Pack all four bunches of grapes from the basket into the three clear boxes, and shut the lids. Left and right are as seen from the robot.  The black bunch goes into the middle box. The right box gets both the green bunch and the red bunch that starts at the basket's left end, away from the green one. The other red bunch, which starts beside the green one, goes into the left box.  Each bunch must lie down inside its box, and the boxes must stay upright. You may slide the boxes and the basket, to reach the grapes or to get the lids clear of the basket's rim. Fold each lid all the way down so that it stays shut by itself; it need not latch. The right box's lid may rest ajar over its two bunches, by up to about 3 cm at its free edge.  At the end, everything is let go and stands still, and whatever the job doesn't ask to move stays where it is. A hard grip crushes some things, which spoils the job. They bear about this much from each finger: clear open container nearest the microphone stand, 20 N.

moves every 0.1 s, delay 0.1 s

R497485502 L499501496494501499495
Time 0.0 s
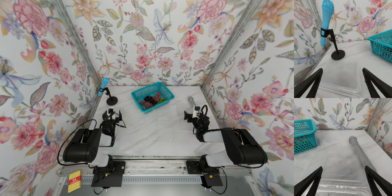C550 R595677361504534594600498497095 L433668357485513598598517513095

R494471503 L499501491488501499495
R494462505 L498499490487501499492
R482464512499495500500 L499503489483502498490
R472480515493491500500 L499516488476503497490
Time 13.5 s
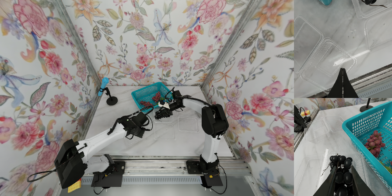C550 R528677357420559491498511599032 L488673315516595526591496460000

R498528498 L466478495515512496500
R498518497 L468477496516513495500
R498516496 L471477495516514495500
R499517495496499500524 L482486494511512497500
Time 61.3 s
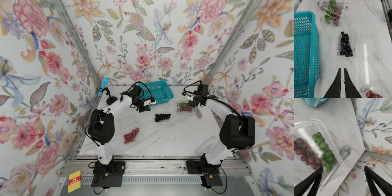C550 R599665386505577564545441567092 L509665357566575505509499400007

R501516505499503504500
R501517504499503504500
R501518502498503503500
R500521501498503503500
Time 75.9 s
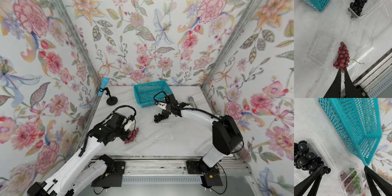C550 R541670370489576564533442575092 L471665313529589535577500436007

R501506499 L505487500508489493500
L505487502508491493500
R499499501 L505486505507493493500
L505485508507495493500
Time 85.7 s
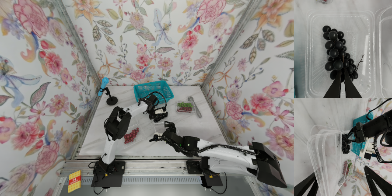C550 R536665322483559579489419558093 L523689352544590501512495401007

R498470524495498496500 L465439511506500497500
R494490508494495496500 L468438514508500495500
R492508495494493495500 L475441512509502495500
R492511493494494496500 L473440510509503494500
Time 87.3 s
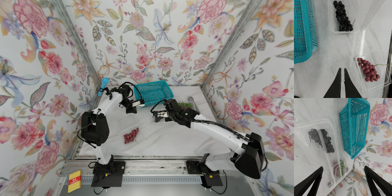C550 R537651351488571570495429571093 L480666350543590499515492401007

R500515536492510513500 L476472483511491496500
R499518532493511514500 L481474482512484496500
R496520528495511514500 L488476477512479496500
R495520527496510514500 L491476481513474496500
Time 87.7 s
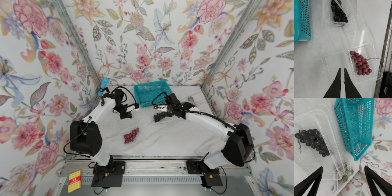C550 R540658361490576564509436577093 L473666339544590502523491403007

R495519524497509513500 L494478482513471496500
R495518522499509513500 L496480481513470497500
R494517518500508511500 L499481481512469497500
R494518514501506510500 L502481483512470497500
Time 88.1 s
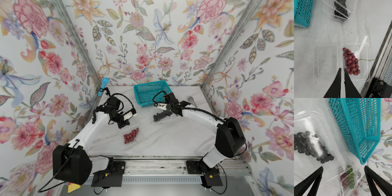C550 R540666367490578561521441578093 L470665326543589514546493411007

R495516509501504508500 L501481495512475497500
R497516506500503506500 L501482499511476497500
R498514504500503505500 L501483501511476497500
R498515504499503504500 L501483498511477497500
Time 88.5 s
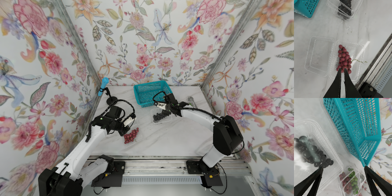C550 R539669369488577563527441576093 L471666317538589524563494422007

R499514502499502503500 L499480504512482496500
R499512502498502503500 L499479508512483496500
R500510501498502502500 L500481508512484496500
R499508501499501502500 L502481505511486496500
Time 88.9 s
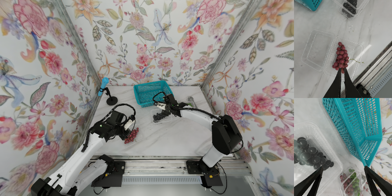C550 R539670370488576563528442576093 L472666314534590529572496431007

R499507501 L501480506512486496500
R499507501 L500479507512487496500
R500507501 L500481506511487496500
R500505501 L500480506511487495500
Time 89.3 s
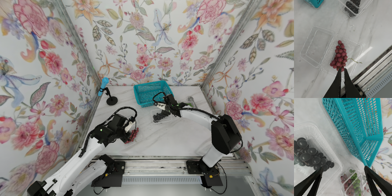C550 R539671370487577563529442576093 L472667311530589533578497438007

R500502500 L500480508511490495500
R500502499 L499481510510492495500
R500502499 L499481511510494496500
R500502499 L500481511510495496500
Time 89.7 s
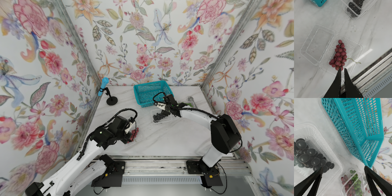C550 R539672370487576563531443576093 L472667310528589536581497442007

R500502499 L500481511510496496500
R500502499 L501481510510496496500
R500502499 L502482510509497496500
R500502499 L503486509507498497500
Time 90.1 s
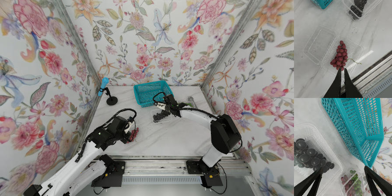C550 R539672370487576563531443576093 L472665310528587540583499444007

R500502499 L503490507505499498500
R500502499 L503492505503500498500
L503493504
L502494502
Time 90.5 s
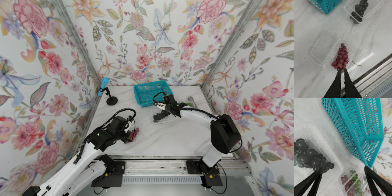C550 R539672370487576563531443576093 L472664312528586543584500445007

L501497501
hold
hold
hold
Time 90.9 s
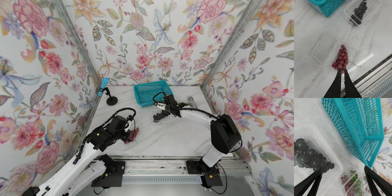C550 R539672370487576563531443576093 L472662312529584545584500445007

hold
R498490489498500500500 L495502502498498497511
R496480478498500501500 L490503504495495493511
R497472471497501501500 L487504505494493491506
R497473474 L487506505492493488508
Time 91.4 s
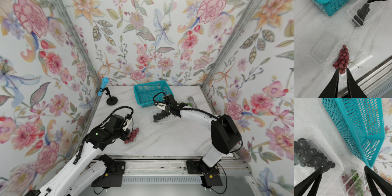C550 R539672368487578561531444577093 L470662314530584545587496451017

R497473486 L488508504491494486508
R488476487500501504486 L488509503490495486512
R475478481498501506486 L492511501490497487508
R463476476497500509493 L495511499490498487500
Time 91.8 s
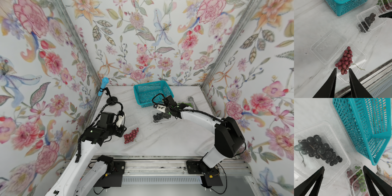C550 R538671361488582556530450581083 L463662318534583544591482464030

R459476474497500510487 L496510498491498487508
R461480475496501510487 L495510498491497487508
R462483474494502509493 L495510498490497487500
R472485484496502507500 L499509495492500490500
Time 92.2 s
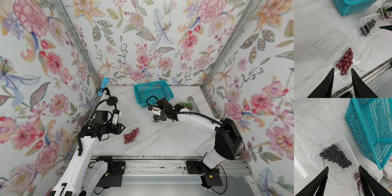C550 R526669352482584550532457584067 L459663321540581542591469472040

R472486483496502507488 L499508495492499490508
R470487480495502507488 L497506496492498489508
R463486476494502508493 L493507499491496487505
R470485482497501507500 L497505497493498490500
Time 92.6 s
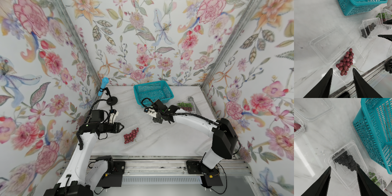C550 R517670345479587544534464587056 L456665322545580540589460480047

R471485482496502508487 L499502498494499489508
R470486480495502508488 L498500499494498488508
R462485477494502509494 L494503501492495487500
R469485482496501508500 L498503498493498489500
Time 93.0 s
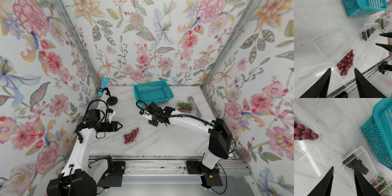C550 R509670338475589538536472589043 L452666323549578539587452488055

R469485481496501508487 L499502498494498489508
R469486480495501508487 L498501499493497487508
R461485476494501508494 L494501501492495486500
R457486471493500509488 L494502500491494485508
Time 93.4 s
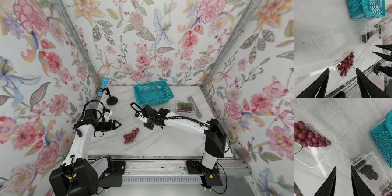C550 R500670332471590531537480591031 L449667325553576538583444496063

R457485471493501509488 L495502500492494485508
R459486471492501509493 L496501500492494484500
R460491474493501509490 L495501501491494483508
R460498475493501509491 L493501502491493482508
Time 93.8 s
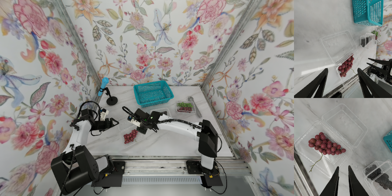C550 R487671322466591523537491592017 L444668328557572538577436507072

R466499480494501508495 L496501500492494484500
R470508490497501508500 L495501501491493483508
R474513499500501508500 L494502502490492481508
R479507504502501508500 L496501501492493483500
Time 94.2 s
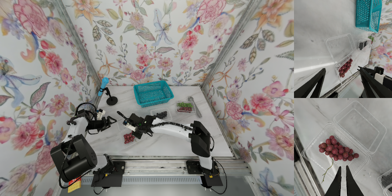C550 R480678316464592516538499592009 L439670330562568539568429517083

R482512504502501506500 L499505501491492482507
R483512504503500505500 L502506501491492482507
R484509504503500505500 L502506502491492483500
R489506501503500505500 L505509502493494486500
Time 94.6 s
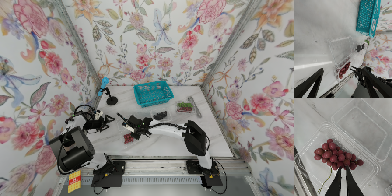C550 R477684317463591516539500592009 L436672332566564540559424525092

R492502500503499505500 L508509503496496489500
R496505498502499503500 L510511502496496491500
R500506497 L512513500496497491500
R502508496 L514513497495498491500
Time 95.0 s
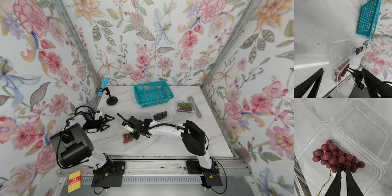C550 R475686318458589518540500592009 L434675334567561542554421530092

R505510495 L514512497495499491500
R506512494 L514512496495499491500
R507513494 L514512496495499491500
R507514494500500497500 L514511495495499491500
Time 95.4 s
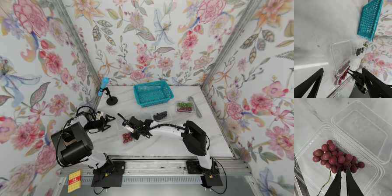C550 R474686318456588519540500592009 L435678336567561542553421531092

R507514493499499496500 L513509494495499491500
R508514494499499496500 L512506493495499492500
R508514493499499495500 L512505492495499492500
R509514493499499495500 L512504492495500492500
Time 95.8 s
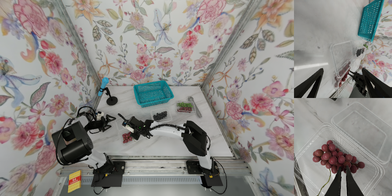C550 R474686318455587519540500592009 L435679337567560543552420531092

R509514493499499495500 L513504491495500492500
R509514493499499495500 L513503491495500492500
R509514493499500494500 L511503491495500493500
R509514493498500494500 L508502494496500495500
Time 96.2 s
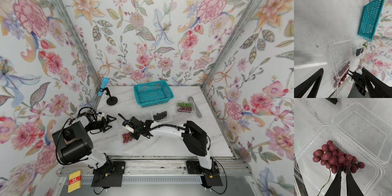C550 R474686318454587520540500592009 L437680336569559542549419533092

R509514493499499494500 L505500496497500496500
R509514493499499494500 L503500497
R509514493499499494500
R509514493498499494500
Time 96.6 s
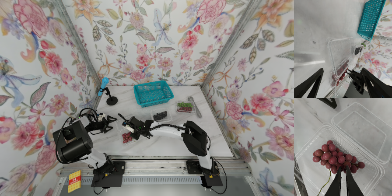C550 R474686318454587520540500592009 L439680335571557541546418535092

R509514493498500494500
R509514493498500494500
R509514493499499494500
R510514493499499494500 L497509505502493499500
R510513493499499494500 L494517509504485497500
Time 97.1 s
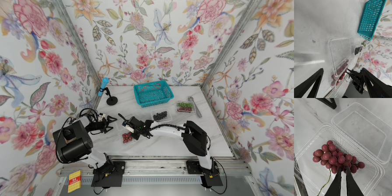C550 R474686318454587520540500592009 L439680334572557541545418536092

R510513493499499494500 L503516514505485496500
R510513493498500494500 L508506523507488498500
R510513493498500494500 L512493532511493501500
R510513493499499494500 L518492532510496502500
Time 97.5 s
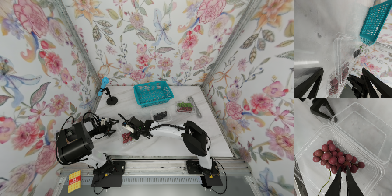C550 R474686318454587520540500592009 L443687334571553547534416542092

R510513493499499494500 L510492525508496502500
R510513493499499494500 L500493519506496502500
R510513493498500494500 L492484517506495503500
R510513493498500494500 L490475515507497502500
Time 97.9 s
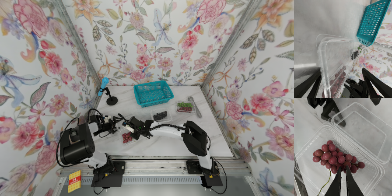C550 R474686318454587520540500592009 L449687338571550549532414540092

R510513493499499494500 L490466514507497502500
R510513493499499494500 L490460515508498501500
R510513493499499494500 L491471521507499500500
R510513493498499494500 L492484527506499499500
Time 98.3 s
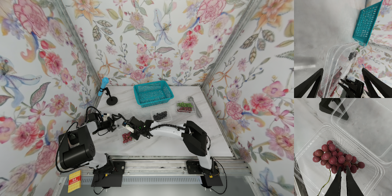C550 R474686318454587520540500592009 L448680341570549552532413538092

R510513493498500494500 L493495533506499498500
R510513493498500494500 L493501537506499499500
R510513493498499494500 L497484530510507503500
R510513493499499494500 L499465523515514507500
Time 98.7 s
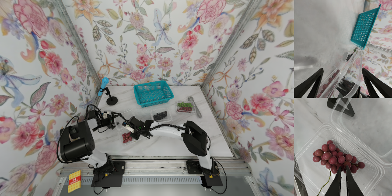C550 R474686318454587520540500592009 L446681347572547551528413540092

R510513493499499494500 L503451514517520509500
R510513493498499494500 L509452502514524510500
R510513493498499494500 L516459489507526510500
R510513493498500494500 L520463480501527510500
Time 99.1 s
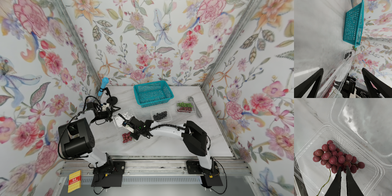C550 R474686318454587520540500592009 L446669353575546547539411523092

R510513493498500494500 L524468473497526511500
R510513493498499494500 L525472467495526513500
R506504496499499494500 L522481467495521513500
R501495499499499494500 L516489471495516511500
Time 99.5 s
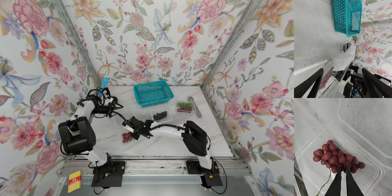C550 R474686318454587520540500592009 L454655349581553526553415508092

R508483496498499494500 L510495477496511510500
R513470494499500496500 L507494483498509509500
R518459492 L505492488501507509500
R523450490502500501508 L505490490503506509500
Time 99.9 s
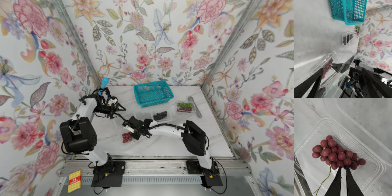C550 R477687317461591516540501592009 L459654343580558512558419507092

R528443489503499504508 L505490490503506509500
R533446487504499505505 L505488490504505508500
R537456489503500504513 L506488490504504508500
R539464491503501504513 L506488490505502508500
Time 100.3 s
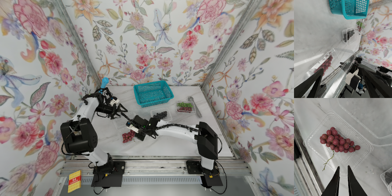C550 R486676313462591516540501592019 L461654340579562507561421505092

R539468493503501504507 L506490490504501507500
R541469496504502505516 L506492490503500507500
R541469500504502505516 L505495491502500507500
R541470501504502505508 L505496492502500507500
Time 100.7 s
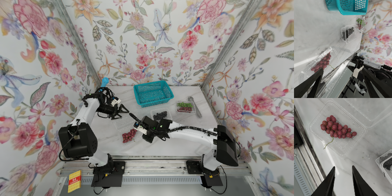C550 R500672309462591516541501591040 L464651337577564506564423503092

R541471501504502505517 L505497492503500507500
R542474500504501505517 L505497492503499506500
R542476499504501505509 L505498492503499506500
R542476499505501505517 L505498493504499506500
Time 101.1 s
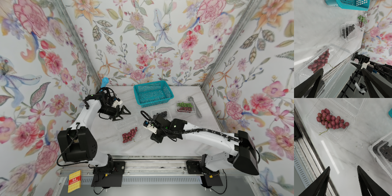C550 R514667309461590519545501589061 L467651333575566505566425503092

R542477499505501504517 L505498493504499506500
R542478498504501504509 L504499493504499506500
R532481499504500503500 L505499492504499506500
R522484498503499503500 L507499490504498507500
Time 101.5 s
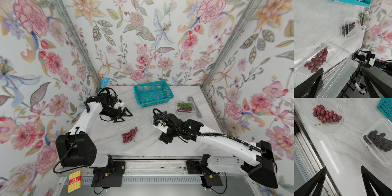C550 R528663309460589522549501587077 L470651330573568504568426503092

R513487498503498502506 L511504481504498507500
R510489498503498502506 L514508474504498508500
R509488499503498502500 L512510475504498508500
R509487499504499503500 L511515479505497508500
